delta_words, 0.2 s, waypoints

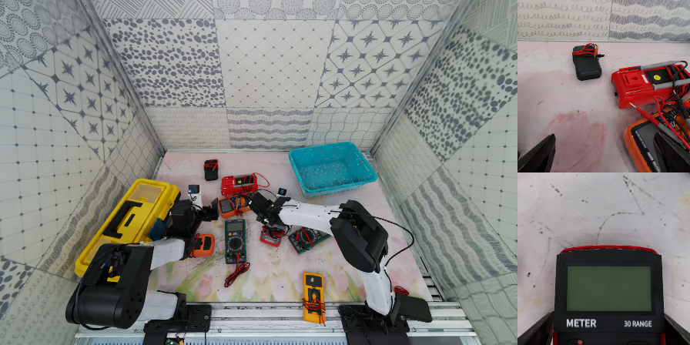R 80 777 388, 16 87 46, 94 0 -33, 92. L -213 701 423, 10 41 91, 99 -6 -8, 93. Camera 802, 0 78 63, 100 -1 0

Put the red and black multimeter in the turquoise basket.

R right 2 down 1 tipaway 0 open 1 L right 0
